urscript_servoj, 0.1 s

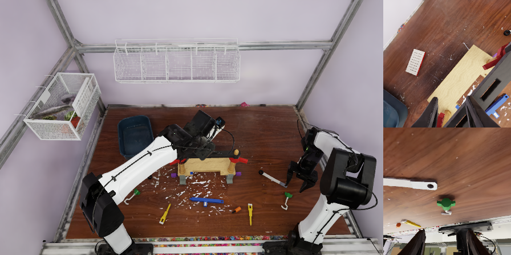R joints -18 106 73 -82 -6 11, 225 -361 68, -37 21 -90, -51 -86 1, 49. L joints -46 96 93 -51 -9 9, 324 8 234, 50 -32 -80, -73 -65 -20, 37. Camera -121 63 886, 63 -1 -78, -1 -100 0
servoj([-0.3081, 1.8503, 1.2764, -1.4266, -0.1040, 0.1954]) # right
rq_move(114) # right
servoj([-0.8057, 1.6688, 1.6303, -0.8904, -0.1576, 0.1569]) # left
rq_move(149) # left

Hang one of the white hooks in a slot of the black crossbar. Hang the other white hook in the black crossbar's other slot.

rq_move(113) # right
servoj([-0.7028, 1.6109, 1.6099, -0.9392, -0.1848, 0.2248]) # left
rq_move(133) # left
